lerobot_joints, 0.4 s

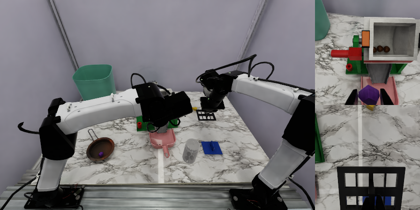R joints 28 97 87 -63 11 26, 346 -258 164, 35 -3 -94, -1 -100 3, 6. L joints -73 121 126 -80 -54 -75, 258 18 257, 83 10 -55, 14 -99 4, 26. Camera -176 7 636, 77 -1 -64, 0 -100 1
{"right_j1.pos": 28.0, "right_j2.pos": 96.9, "right_j3.pos": 86.6, "right_j4.pos": -62.7, "right_j5.pos": 10.5, "right_j6.pos": 25.7, "right_grip.pos": 6, "left_j1.pos": -73.3, "left_j2.pos": 121.0, "left_j3.pos": 125.6, "left_j4.pos": -79.9, "left_j5.pos": -54.0, "left_j6.pos": -75.3, "left_grip.pos": 27}

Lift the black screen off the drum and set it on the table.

{"right_j1.pos": 20.2, "right_j2.pos": 106.3, "right_j3.pos": 77.2, "right_j4.pos": -48.9, "right_j5.pos": 2.6, "right_j6.pos": 17.6, "right_grip.pos": 0, "left_j1.pos": -69.3, "left_j2.pos": 136.4, "left_j3.pos": 144.2, "left_j4.pos": -69.3, "left_j5.pos": -62.2, "left_j6.pos": -59.9, "left_grip.pos": 0}
